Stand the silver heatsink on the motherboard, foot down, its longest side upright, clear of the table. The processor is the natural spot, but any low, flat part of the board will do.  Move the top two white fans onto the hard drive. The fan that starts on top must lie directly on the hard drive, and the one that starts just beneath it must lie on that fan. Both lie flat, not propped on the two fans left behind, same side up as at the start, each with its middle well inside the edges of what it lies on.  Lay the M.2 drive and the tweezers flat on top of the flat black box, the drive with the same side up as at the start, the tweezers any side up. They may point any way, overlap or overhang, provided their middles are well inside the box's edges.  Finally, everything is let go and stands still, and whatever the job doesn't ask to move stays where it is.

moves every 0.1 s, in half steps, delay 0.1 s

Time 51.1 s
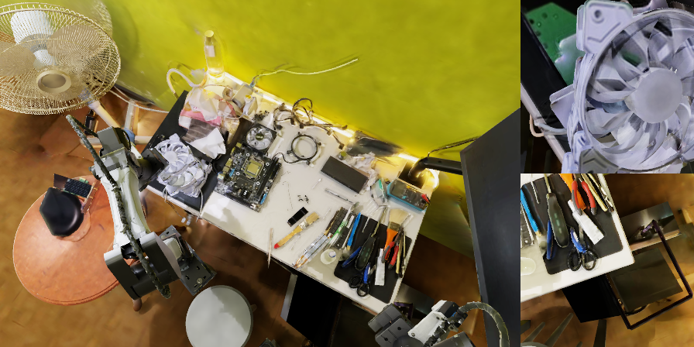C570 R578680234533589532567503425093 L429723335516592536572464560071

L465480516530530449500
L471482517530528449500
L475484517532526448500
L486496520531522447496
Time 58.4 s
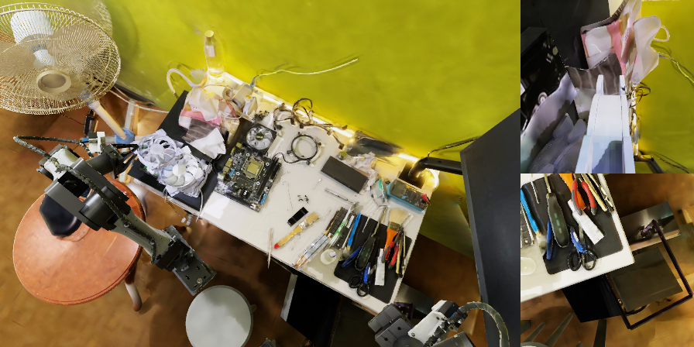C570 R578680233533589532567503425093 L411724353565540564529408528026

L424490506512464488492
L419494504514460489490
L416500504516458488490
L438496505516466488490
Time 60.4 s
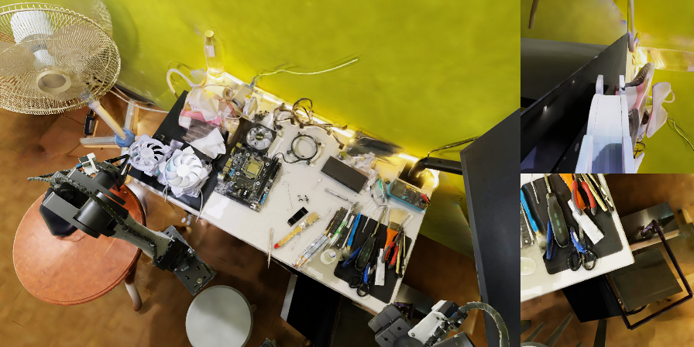C570 R578680233533589532567503425093 L400739352544533584514406530025

L511500514
L513504513
L513508511
L514510508
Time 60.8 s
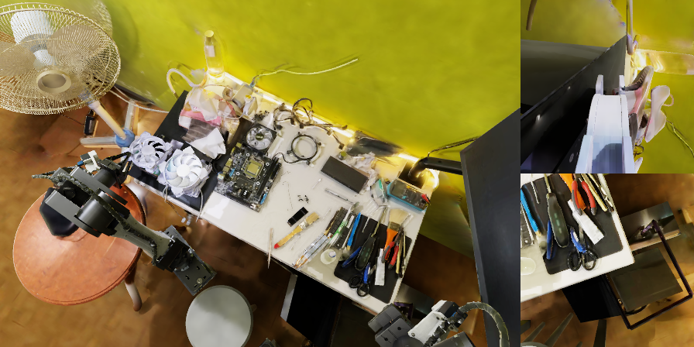C570 R578680233533589532567503425093 L401739354544532584513405530025

L511510503
L509508499
L508508498
L510508497
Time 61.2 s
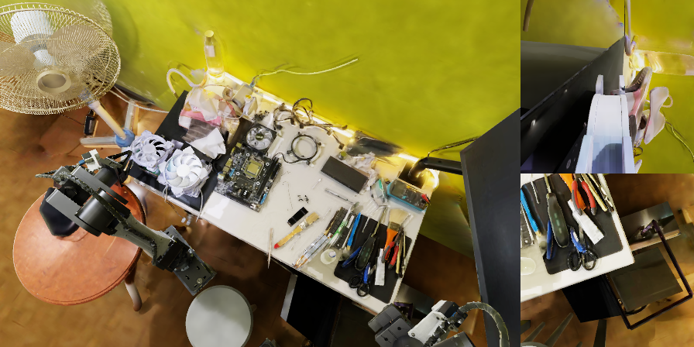C570 R578680233533589532567503425093 L402739355544531584513405529025

L510508497
L508508498
L508508498
L506508499
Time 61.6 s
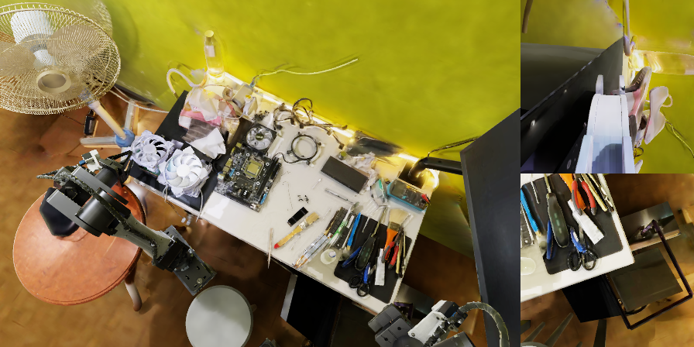C570 R578680233533589532567503425093 L402739355544531585514405527025

L505506497
L503506498
L502506496
L502506496
L502506496
L501506497
L501506497
L502504499
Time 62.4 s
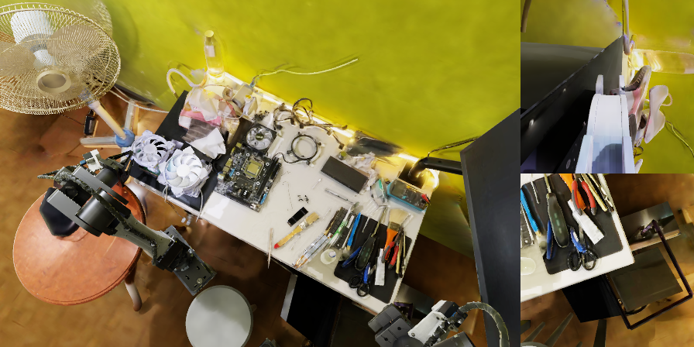C570 R578680233533589532567503425093 L402739355544530585513405527025

L502504499
hold
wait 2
L499510498498500501516
L498518497498500501516
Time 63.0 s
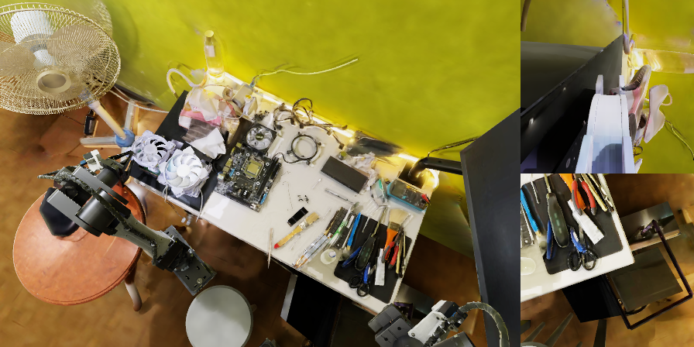C570 R578680233533589532567503425093 L403740355544531584513405528027

L497526495500500500525
L490520499508502502514
L487516501513502502508
L487514501514502501500
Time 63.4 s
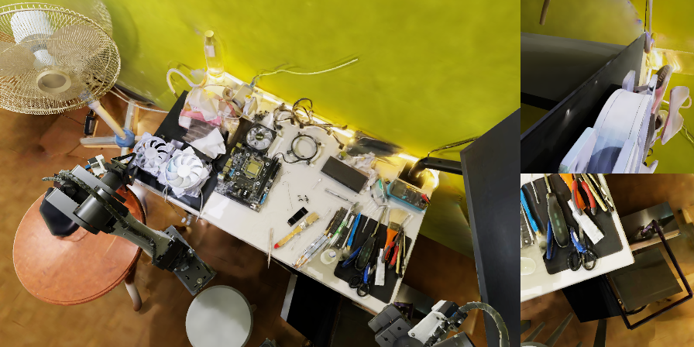C570 R578680233533589532567503425093 L404746353544536582513407535053

L488504503514502501500
L489492504515502502500
L478488487514500503500
L469490467513500502500
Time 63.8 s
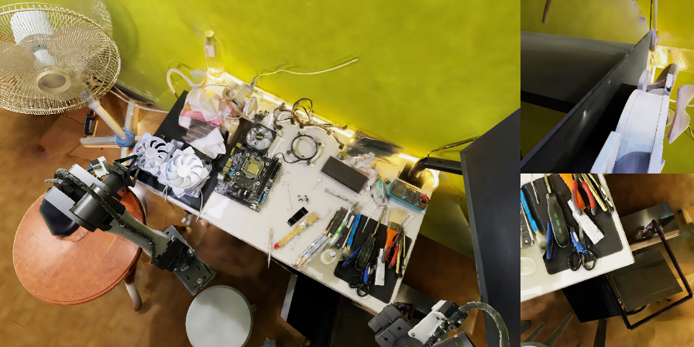C570 R578680233533589532567503425093 L404748353544536582513407533053

L460488452512500500500
L457486447512500500500
L475454450510502501500
L493420453510502501500
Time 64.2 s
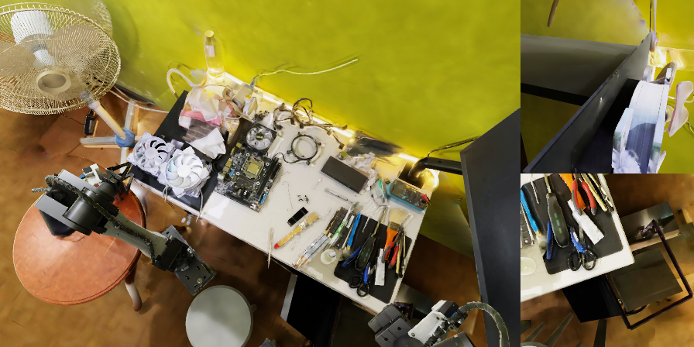C570 R578680233533589532567503425093 L399748345543535583513406533053

L516388465509502504508
L525362476509502511508
L531374489500500523506
L538404494490496529500
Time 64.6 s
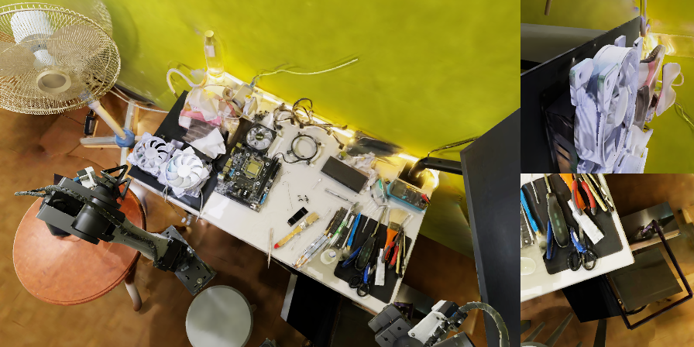C570 R578680233533589532567503425093 L402736339544538581517408534060

L547438497481494530500
L545452506477492532500
L537456511476490538500
L532456511477488539500
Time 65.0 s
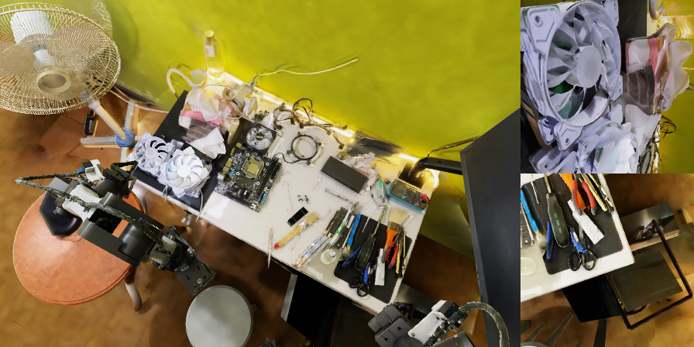C570 R578680233533589532567503425093 L413726337538555574534417544061

L529456510477488539506
L529456510477486539506
L531458509475486540505
L531454509475484540500
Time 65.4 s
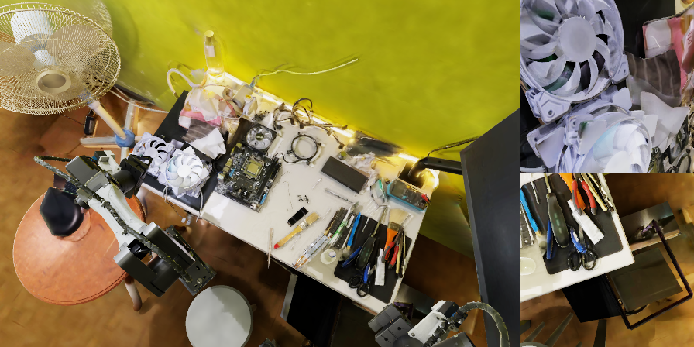C570 R578680233533589532567503425093 L423722337525573563552435555067

L527444510478482541500
L523436514482480544500
L523434514482480544500
L524436513482478544500
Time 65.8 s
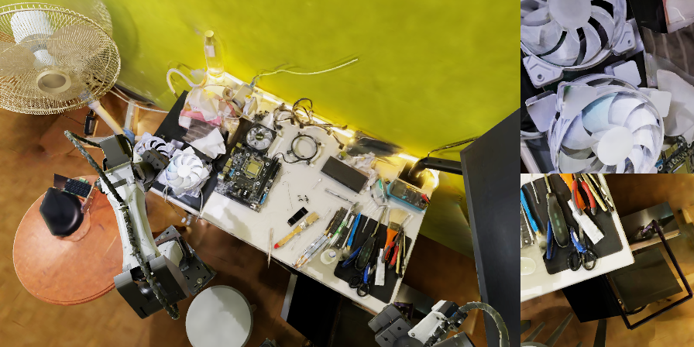C570 R578680233533589532567503425093 L434718336509587548565458563068

L505448513492476530500
L503456512493476527506
L503460510494476525506
L517452518495484524500
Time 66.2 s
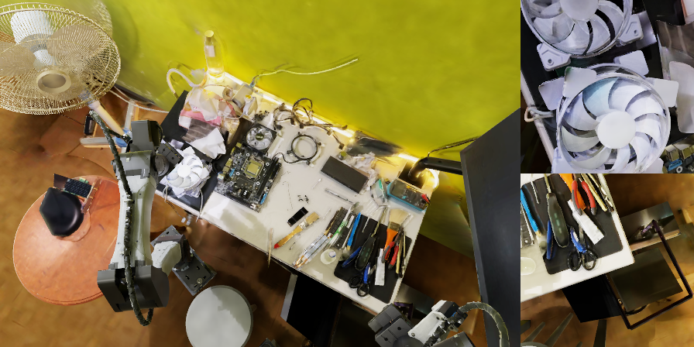C570 R578680233533589532567503425093 L439714336491593537570480569072

L510456520503484517500
L503460517505484513500
L505464516504484511500
L511462519505488509500
